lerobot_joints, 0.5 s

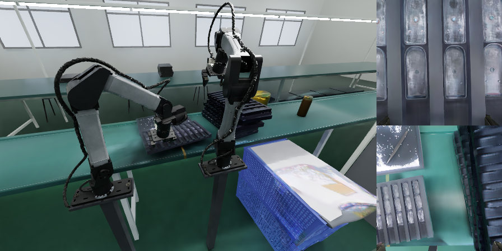R joints -14 77 99 -85 -7 -12, 274 -299 308, 46 1 -89, -1 -100 -2, 93. L joints -69 94 59 -51 -24 -76, 167 4 64, 40 9 -91, 15 -99 -3, 78. Camera -446 49 509, 83 -25 -50, -28 -96 0
{"right_j1.pos": -13.9, "right_j2.pos": 77.5, "right_j3.pos": 98.8, "right_j4.pos": -84.7, "right_j5.pos": -7.0, "right_j6.pos": -11.8, "right_grip.pos": 100, "left_j1.pos": -69.1, "left_j2.pos": 94.0, "left_j3.pos": 59.2, "left_j4.pos": -51.3, "left_j5.pos": -24.1, "left_j6.pos": -76.3, "left_grip.pos": 83}

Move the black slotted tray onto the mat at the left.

{"right_j1.pos": -13.9, "right_j2.pos": 77.5, "right_j3.pos": 98.8, "right_j4.pos": -84.7, "right_j5.pos": -7.0, "right_j6.pos": -11.8, "right_grip.pos": 100, "left_j1.pos": -69.2, "left_j2.pos": 93.8, "left_j3.pos": 58.8, "left_j4.pos": -50.5, "left_j5.pos": -24.9, "left_j6.pos": -76.1, "left_grip.pos": 76}
